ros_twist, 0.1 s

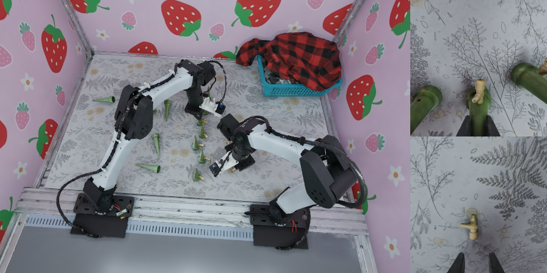R 173 -154 44, 2 0 -100, 84 54 2, 22. L 372 -4 52, -8 -16 -98, -96 27 3, 15. Camera -186 -38 876, 49 1 -87, 6 -100 2

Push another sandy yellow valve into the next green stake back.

right_twist: {linear: {x: 0.001, y: -0.001, z: 0.004}, angular: {x: 0.00, y: 0.00, z: 0.00}}
right_gripper: {position: 0.023}
left_twist: {linear: {x: -0.008, y: -0.011, z: 0.005}, angular: {x: -0.03, y: -0.01, z: -0.01}}
left_gripper: {position: 0.030}
